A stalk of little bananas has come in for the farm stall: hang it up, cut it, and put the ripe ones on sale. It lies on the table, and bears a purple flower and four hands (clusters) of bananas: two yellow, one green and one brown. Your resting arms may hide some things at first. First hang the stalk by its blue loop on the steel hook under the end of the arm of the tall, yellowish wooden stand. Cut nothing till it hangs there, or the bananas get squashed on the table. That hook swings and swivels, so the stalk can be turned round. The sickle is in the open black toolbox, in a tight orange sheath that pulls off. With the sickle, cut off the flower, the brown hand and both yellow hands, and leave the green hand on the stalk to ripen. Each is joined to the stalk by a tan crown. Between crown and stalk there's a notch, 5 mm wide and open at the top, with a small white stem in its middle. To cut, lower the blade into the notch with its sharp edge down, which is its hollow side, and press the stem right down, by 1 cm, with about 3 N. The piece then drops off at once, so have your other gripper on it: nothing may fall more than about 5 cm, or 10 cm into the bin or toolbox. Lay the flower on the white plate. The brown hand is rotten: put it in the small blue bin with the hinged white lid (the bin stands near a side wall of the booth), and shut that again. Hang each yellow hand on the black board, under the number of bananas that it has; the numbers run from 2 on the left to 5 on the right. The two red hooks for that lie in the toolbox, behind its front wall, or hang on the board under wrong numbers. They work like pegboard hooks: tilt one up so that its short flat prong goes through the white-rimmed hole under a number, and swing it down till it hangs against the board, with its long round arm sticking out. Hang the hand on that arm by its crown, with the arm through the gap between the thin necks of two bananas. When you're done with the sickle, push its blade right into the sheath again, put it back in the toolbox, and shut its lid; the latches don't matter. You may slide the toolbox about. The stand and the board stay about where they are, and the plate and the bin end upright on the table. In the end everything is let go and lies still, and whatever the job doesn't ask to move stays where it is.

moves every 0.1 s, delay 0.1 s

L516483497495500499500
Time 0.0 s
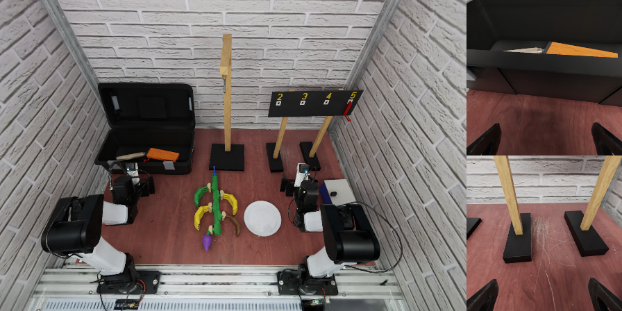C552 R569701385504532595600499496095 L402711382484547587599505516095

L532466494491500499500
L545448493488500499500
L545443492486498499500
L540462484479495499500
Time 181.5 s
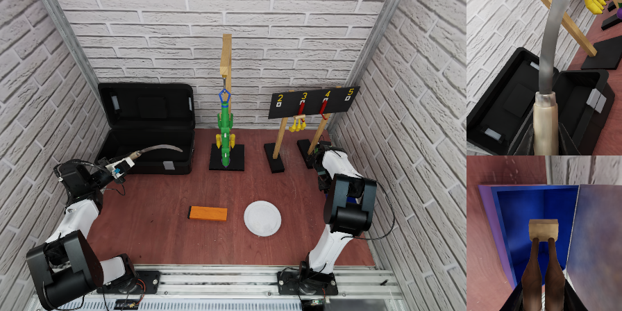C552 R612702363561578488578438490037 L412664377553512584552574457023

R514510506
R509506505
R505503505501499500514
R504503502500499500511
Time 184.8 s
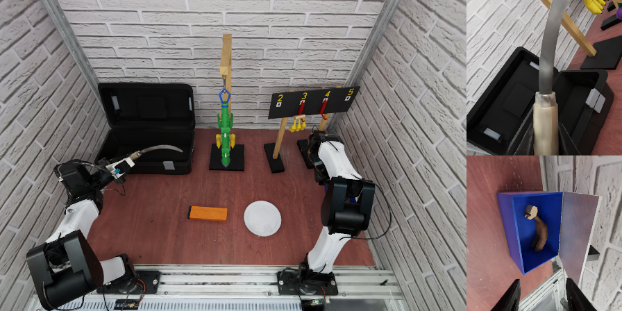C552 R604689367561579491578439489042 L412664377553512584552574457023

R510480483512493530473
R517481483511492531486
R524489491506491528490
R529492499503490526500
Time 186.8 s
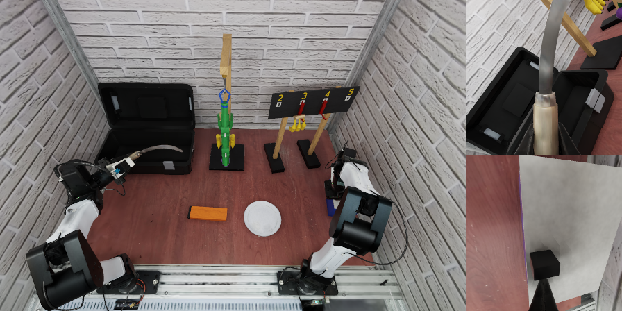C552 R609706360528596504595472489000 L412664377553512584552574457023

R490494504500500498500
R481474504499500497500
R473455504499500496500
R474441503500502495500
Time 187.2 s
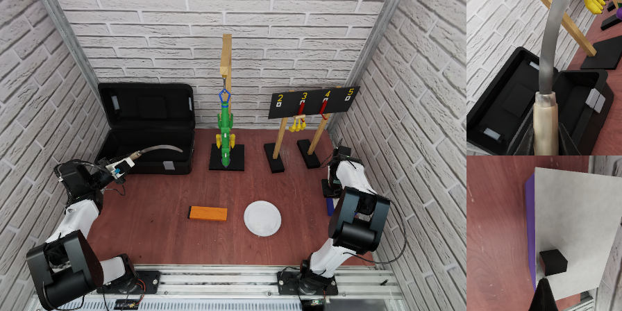C552 R605703362531595505595469490000 L412664377553512584552574457023

R484458495499503496500
R492483488496504499500
R498503485494503500500
R500507490495502501500
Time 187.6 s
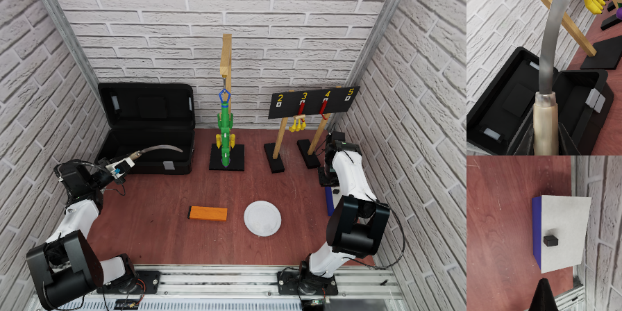C552 R600688364536593508593465489000 L412664377553512584552574457023

R501506495497502501500
R501506496
R500506498
R501506499
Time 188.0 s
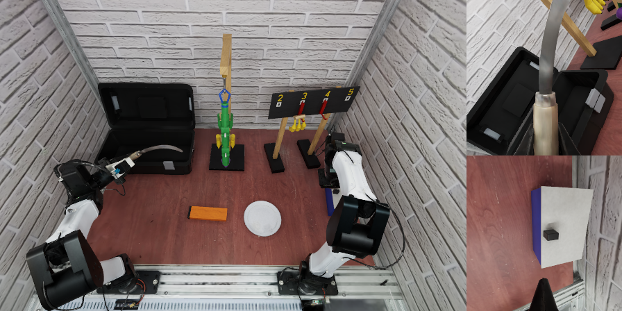C552 R599688362536593506593465489000 L412664377553512584552574457023

R501506499
R501506499
R500505499
R499503500
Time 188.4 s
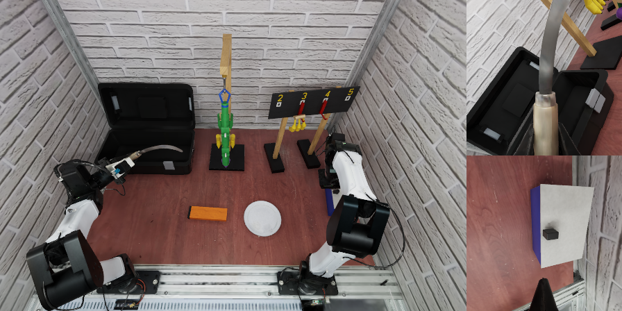C552 R600689362535593505593465488000 L412664377553512584552574457023

R499501501
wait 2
R479488507510496506514
R459475512520492513508
R442461517529488519509
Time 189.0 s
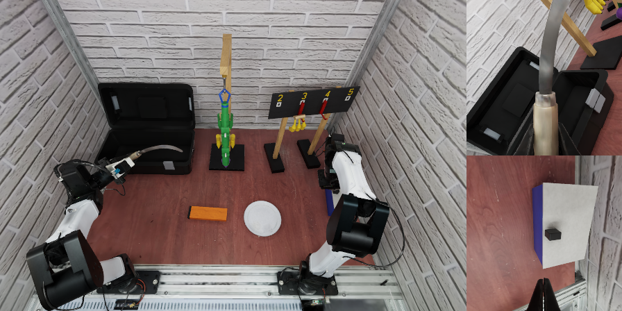C552 R598690362533594506594468489006 L412664377553512584552574457023

R433450523535486522500
R432448527535484524509
R431451529532483525506
R432451529530481525508
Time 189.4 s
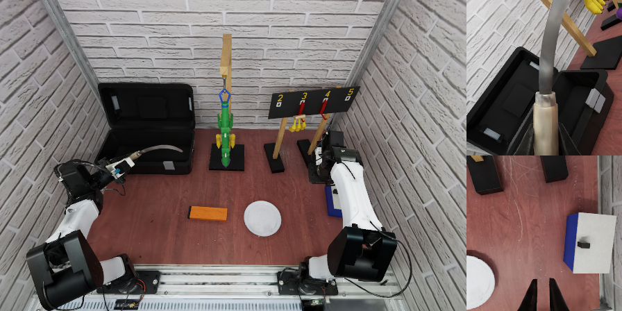C552 R580677367512592537599489495015 L412664377553512584552574457023

R432448529530479525506
R432442528530478524509
R432437527529477524506
R432433526529475523508
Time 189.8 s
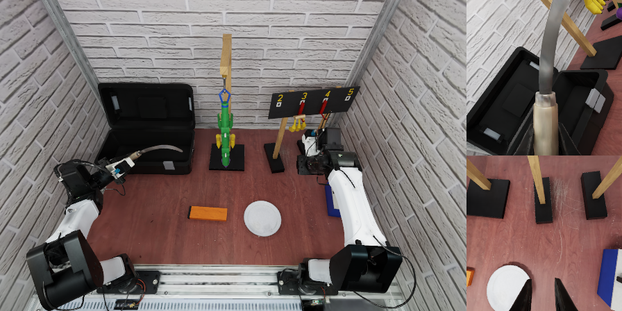C552 R562666374484580557599511513026 L412664377553512584552574457023

R434427526530474523505
R434421525531473522508
R433419524531472522506
R432422522530470521509
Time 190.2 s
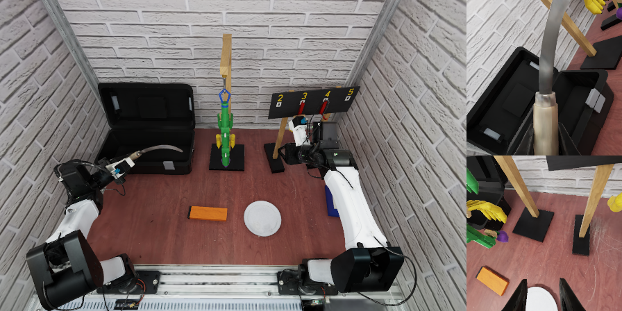C552 R544652380455561565589525538036 L412664377553512584552574457023

R432423519529468521506
R431424517530466520509
R430424514531464520506
R428429512533461519510
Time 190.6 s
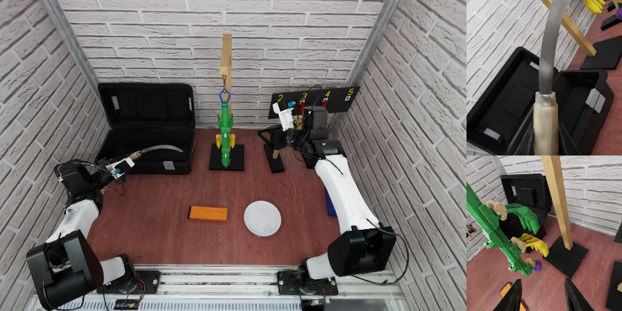C552 R524637388428537559569531566047 L412664377553512584552574457023

R427434509534458518507
R448447501528468513500
R471458492521480509500
R489464485515489506500
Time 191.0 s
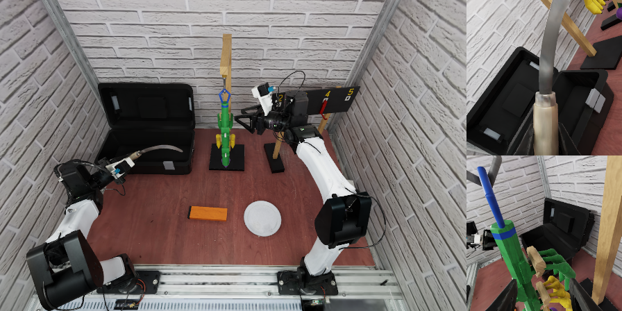C552 R505628395408514537540524589055 L413664377553512584552574457023

R495466486513493504500
R496471488510495503500
R497473489509496503500
R498478491508497502500
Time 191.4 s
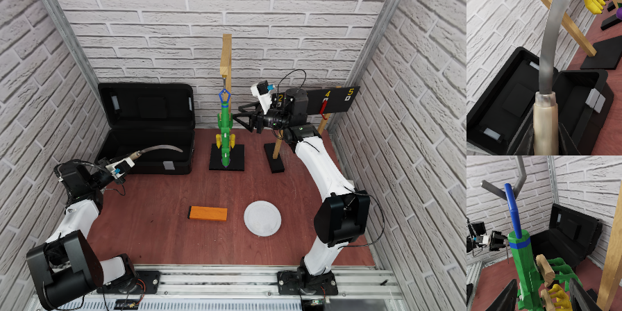C552 R504624394406509533534520592055 L413664377553512584552574457023

R498485492505498502500
R499490494503499501500
R500493495
R501496498
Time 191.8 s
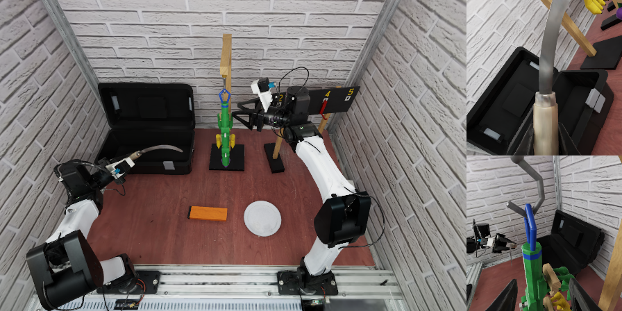C552 R503620392405506531531515594055 L413664377553512584552574457023

hold
hold
R500502501
R500502501
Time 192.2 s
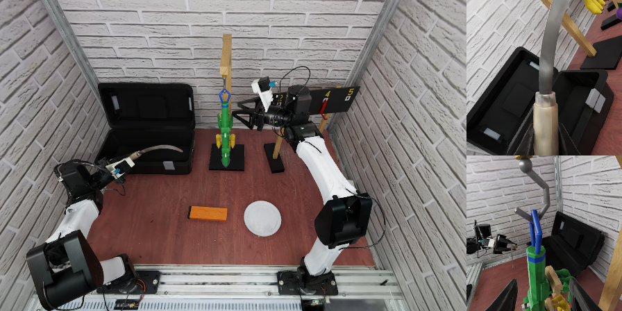C552 R503619392405505531531514594055 L413664377553512584552574457023

R500502501
R500502501
R500502501
R500502501
R500502501
R500502501
R500502501
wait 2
R490503499
R481505497
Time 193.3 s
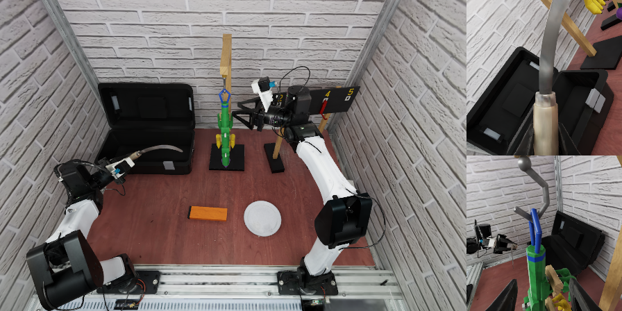C552 R503619392405505531531515594055 L413664377553512584552574457023

R475505500
R477505504
R480506511
R481506516
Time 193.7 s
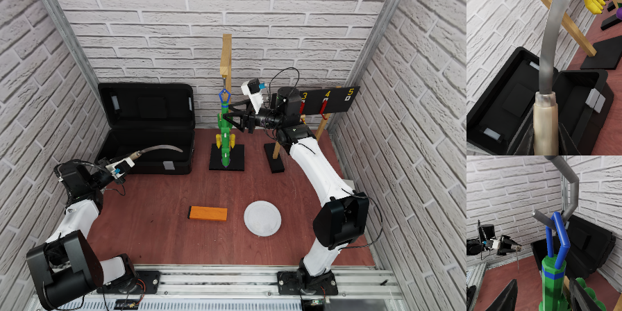C552 R495619389404506529529515594055 L413664377553512584552574457023

R486508517
R492510515
R497509513499502500495
R499506511500502500495
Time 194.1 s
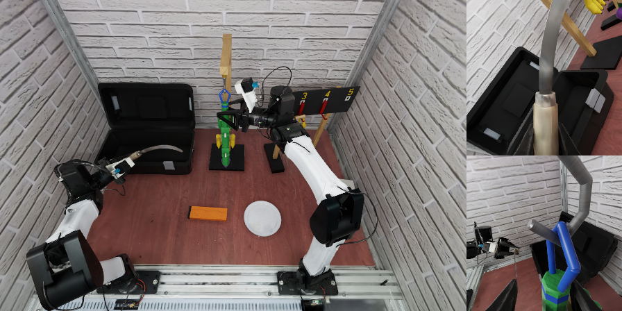C552 R491619390405506529530515594054 L413664377553512584552574457023

R499506510500501500492
R498507510500501500492
R499507508500501500492
R500505506500501500492
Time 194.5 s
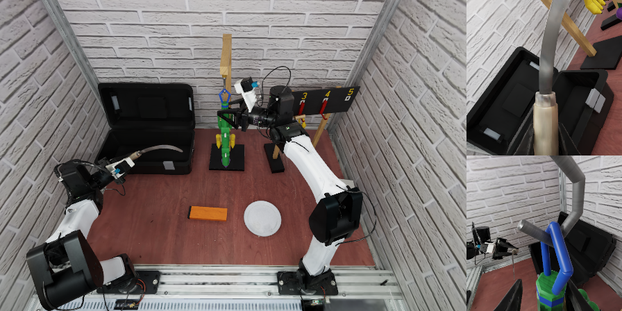C552 R491620392405506530531515594043 L413664377553512584552574457023

R500502503500500500492
R501500501500500500492
R500501501500500500492
R501500500500500500492
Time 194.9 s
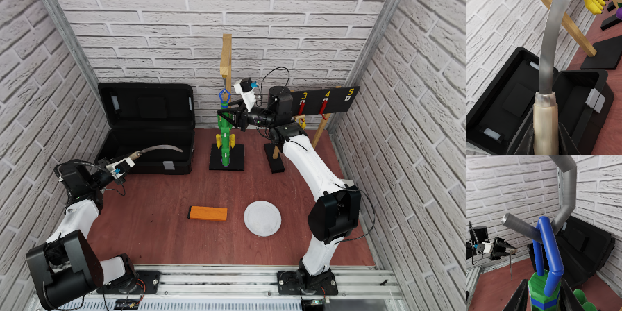C552 R491621393405506531531515594032 L413664377553512584552574457023

R500500500500500500492
R500500500500500500492
R500500499500500500492
R500500499500500500492
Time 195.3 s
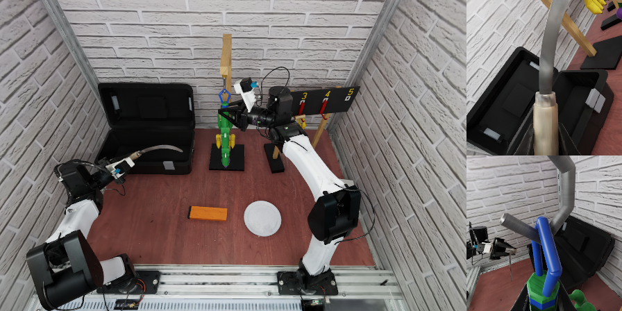C552 R491621393405506531531515594023 L413664377553512584552574457022

R500500499500500500495
R500500500500500500495
R500501501500512500506
R500502502500524500500
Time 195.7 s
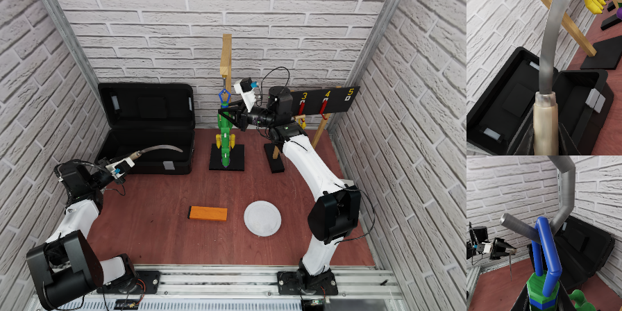C552 R491621393405506532532515594023 L413664377553512584552574457022

R501502502499535500500
R502503503498539500500
R505503506498542499500
R508504509498544499500
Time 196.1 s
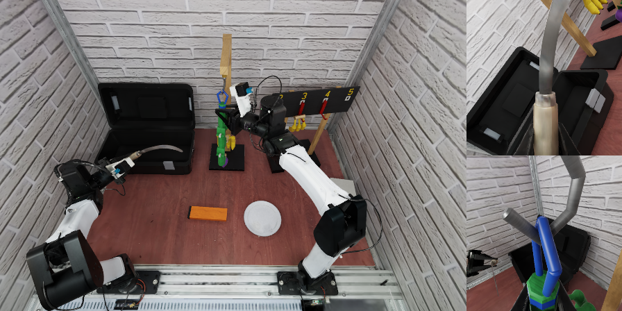C552 R489620393419505558558514580023 L413664377553512584552574457022

R511505509498545499500
R513505508498546499500
R515506506498546498500
R516506506498546498500
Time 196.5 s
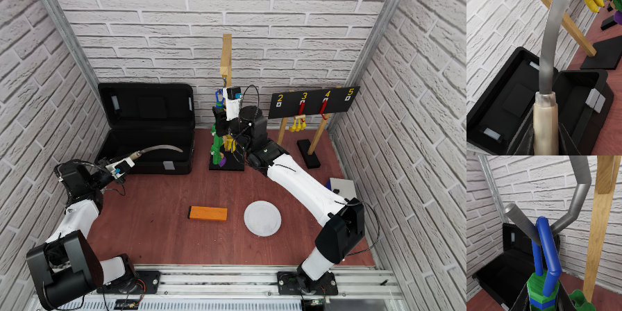C552 R488620395449505586586514550023 L413664377553512584552574457022

R515506507498546498500
R516506506498546498500
R517506504498546497500
R517506501498545497500
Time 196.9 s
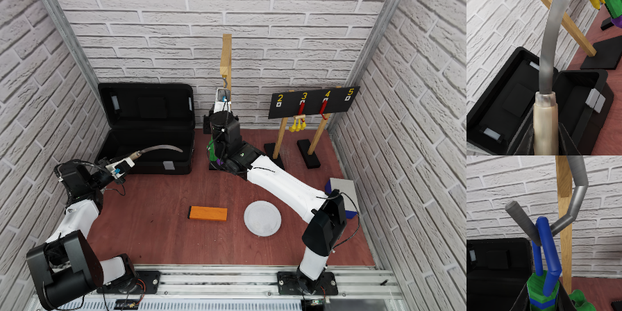C552 R488620397489505599599514510023 L413664377553512584552574457022

R516506498498533497500
R515505495498521497500
R512505494497511496500
R507504496497506497500
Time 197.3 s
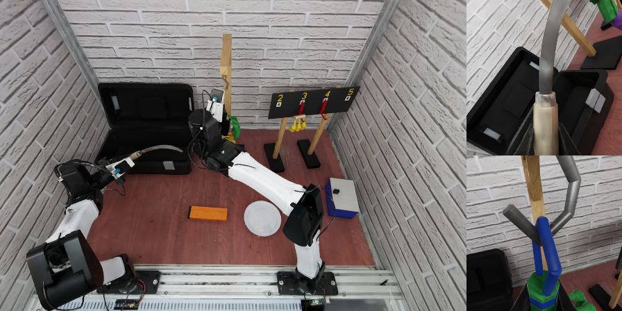C552 R491620398519504598597513480023 L413664377553512584552574457022

R503503497498503498500
R501503497
R499503498
R499502498
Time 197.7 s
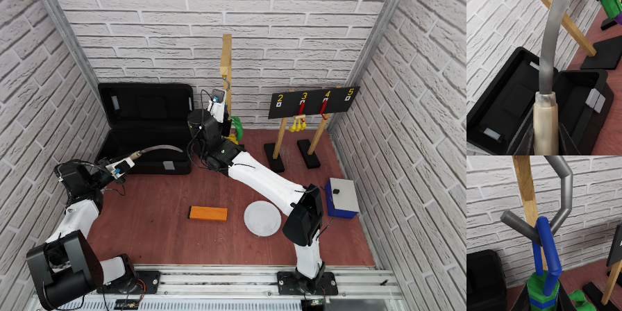C552 R492620398523505597596512476023 L413664377553512584552574457022

R498502499
R498502500
R498502500
R498502500
